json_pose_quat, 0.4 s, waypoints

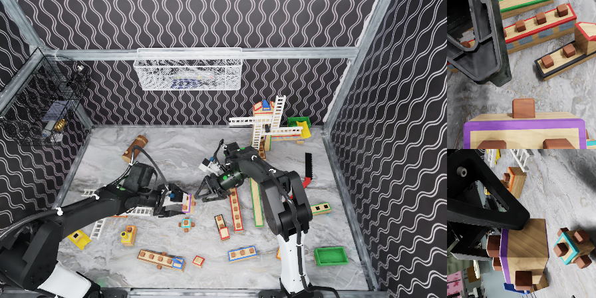R 302 -21 129, -36 82 -44, 24 -38 -89, 57. L 288 47 110, 12 -79 -61, -96 6 -27, 63. Camera -101 -108 914, 62 1 -79, 1 -100 -1
{"right": {"position": [0.302, -0.021, 0.129], "rotation": [0.519, -0.825, -0.203, 0.089], "gripper": 0.057}, "left": {"position": [0.288, 0.047, 0.110], "rotation": [0.227, 0.570, -0.692, 0.381], "gripper": 0.063}}

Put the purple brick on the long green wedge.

{"right": {"position": [0.288, 0.009, 0.112], "rotation": [0.516, -0.827, -0.200, 0.095], "gripper": 0.058}, "left": {"position": [0.288, 0.046, 0.110], "gripper": 0.021}}
